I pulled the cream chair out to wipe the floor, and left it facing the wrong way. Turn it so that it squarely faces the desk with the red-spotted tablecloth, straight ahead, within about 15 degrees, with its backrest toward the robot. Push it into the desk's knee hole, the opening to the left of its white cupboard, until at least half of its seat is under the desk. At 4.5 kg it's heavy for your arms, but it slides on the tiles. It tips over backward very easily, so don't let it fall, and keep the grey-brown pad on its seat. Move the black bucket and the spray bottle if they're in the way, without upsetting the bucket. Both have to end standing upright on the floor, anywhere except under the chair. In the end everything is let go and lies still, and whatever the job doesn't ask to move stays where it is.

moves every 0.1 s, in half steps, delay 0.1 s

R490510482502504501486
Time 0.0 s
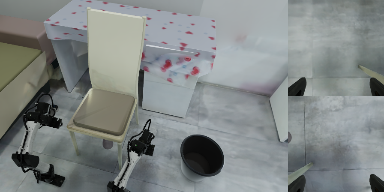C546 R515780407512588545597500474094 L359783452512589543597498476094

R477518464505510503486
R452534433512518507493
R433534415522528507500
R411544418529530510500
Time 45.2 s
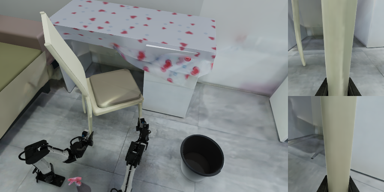C546 R509810492476490597597494523024 L419806453525500597597505475026

R458580584471486507490 L523516519492490492490
R457586582469486507490 L521516520494492491490
R455586580469486507490 L521514522494492491490
R454590576466488506490 L520514524494492491490
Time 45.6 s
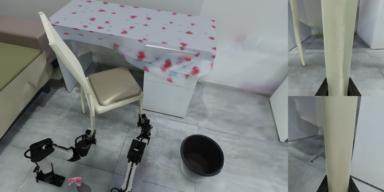C546 R510810502469489594595493530024 L422806457519501598598505481026

R454592574466488506490 L520518524496494491490
R453596571466490506490 L518516525496494491490
R452600569464490506490 L516516525496496491490
R452604567464492506490 L516514525496498491490
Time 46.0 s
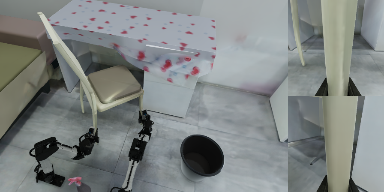C546 R510810510463488592593493536024 L425806460513501599599505487026

R451608563464492504490 L516518523496500491490
R450608551464496504490 L512516518496500491490
R451610544462496505490 L510520516496502491490
R452612542462498505490 L510520516496502491490
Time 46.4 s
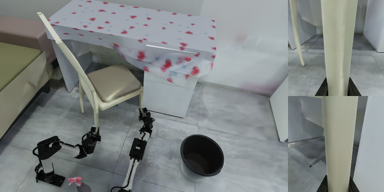C546 R510810515460488591592493539024 L427806462510501599599505490026

R451616544462496505490 L512518516496502491490
R452614540464498504490 L510518516496504491490
R452616540464498504490 L510516516496504491490
R452616540462498505490 L510516516496504491490
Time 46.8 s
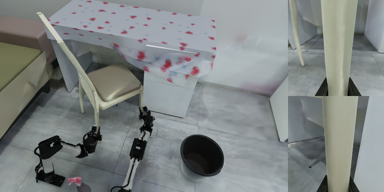C546 R510810518458488590591493541024 L428806463509501600600505491026

R452614540462498505490 L510516516498504490490
R452614534462500505490 L509516512498504490490
R453614529462500505490 L507518511498504490490
R453614527462500505490 L506518509498506490490
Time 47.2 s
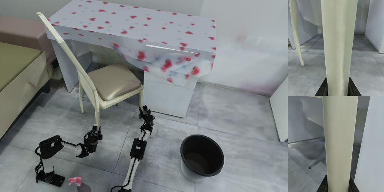C546 R509810520457488590590493542024 L429806464508501600600505492026

R453618525462500505490 L506516509498506490490
R500500500500500500490 L500500500500500500490
hold
R497504503
R486506503 L497500503
R486506503 L497500503
R486506503 L497500503
R486506503 L497500503
R486506503
R486506503
R486506503
R486506503
R486506503
R486506503498498500536 L500502500500500500535
R486506503498498500536 L500500500500500500535
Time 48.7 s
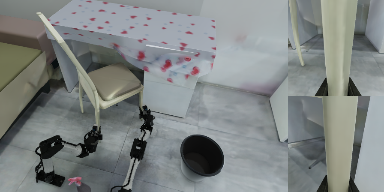C546 R509809520457487589590492542030 L429806464507501600600505492032

R489508505498500500529 L500500500500500500528
R494520510489502505500
R496526511487504507500
R498526511485504508500
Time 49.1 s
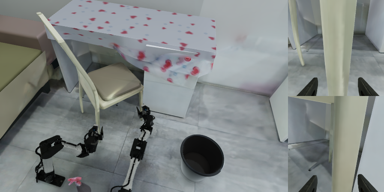C546 R508807519455484588589488543059 L429806464507502600600505492059

R502526510485504508500
R512528491487504507534 L499498480501500498535
R520526473489504505534 L497498460501500498535
R530524434491508504517 L486498429501506498518
R531486402500510502500 L471496404501510496500
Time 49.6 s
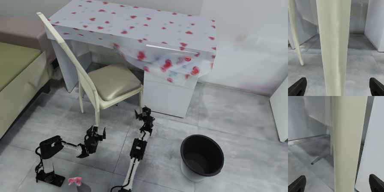C546 R508821516456495590590498544093 L430809460511503599599508489093

R510438383510526498500 L437478431505526486500
R481404385515538494500 L410462468509538475500
R435398390515548492500 L395464516508546471500
R404408397515554492500 L405464543510552471500
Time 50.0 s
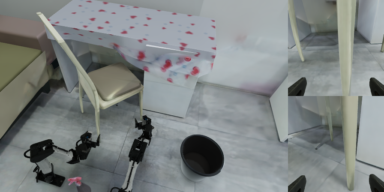C546 R508821496471503596596504529093 L415809453523503597597505477093

R379426395511554495500 L430468568507550478500
R382442392509556496500 L451474581505550485500
R399444386510554498500 L467478596502550491500
R413442383512552499500 L476482606499548496500
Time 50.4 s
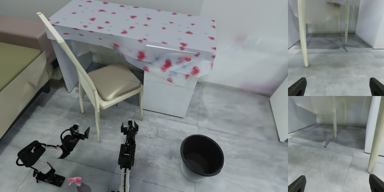C546 R480818478488508599599501512093 L397807470533501594594497467093

R415442382515546501500 L481488620496552499500
R415446380515542503500 L479494622495554503500
R407450382514536505500 L467500623495560503500
R405454385514534505500 L461504622497564505500
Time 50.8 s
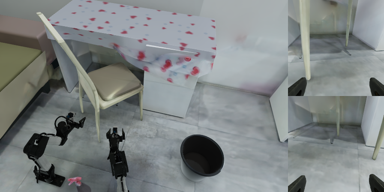C546 R457815460500507600600498501093 L386806495547504588588495453093

R402458406512536506500 L452508618499568504500
R400466425510540506500 L444512614501572504500
R407470460508548506500 L444514593505570503500
R410482492505552503500 L446516576505566503500
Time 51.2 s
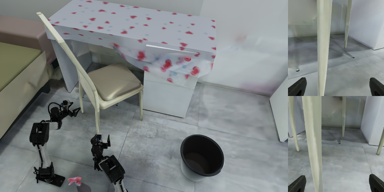C546 R433807446508501600600500492093 L371806521568502573574495432093

R442508505498548499500 L467518543503554503500
R470520503492540494500 L483518523503544503500
R500520498492528494500 L500516500500530502500
R507514496495518495500 L506514492499520502500
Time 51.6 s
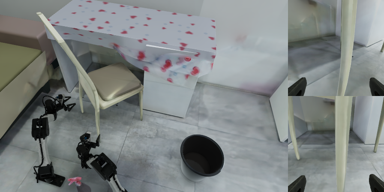C546 R423806448526500597597501474093 L365807529581501559559497419093

R507516496495512495500 L508516490499512502500
R501516498495506495500 L507512494499508502500
R498516499495504497500 L505510497500506502500
R496516499 L504508499
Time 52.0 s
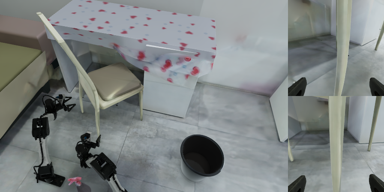C546 R425807447530501595595500470093 L366808528583501555555496417093

R494514499 L502510500
R496510499 L500510500
R498504500 L500508500
hold
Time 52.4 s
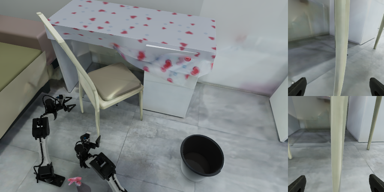C546 R424808447531502595595498469093 L366809528584502554554497416093

hold
hold
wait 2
R513496520502500500500 L517498512
R528492539503500497500 L535498525
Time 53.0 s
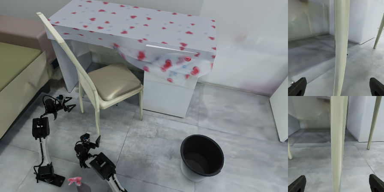C546 R424808447531502595595499469093 L366809528584502554554497416093

R535492572503498497488 L561500543500498500487
R542492601504498499488 L587504556498498499487
R531490599504494499474 L585506554496496499474
R517492582502490500480 L567508548496492499481
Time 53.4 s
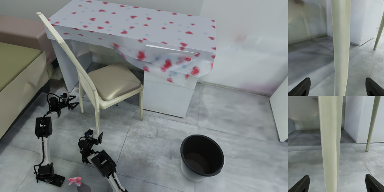C546 R431808459535501594594500465072 L378808534587501549549499413072

R501498547499488496460 L529508534494488499460
R491502525499488494460 L504506524496488499460
R493506512499490494460 L492504518496488499460
R506506507499498494472 L491504514498490500472
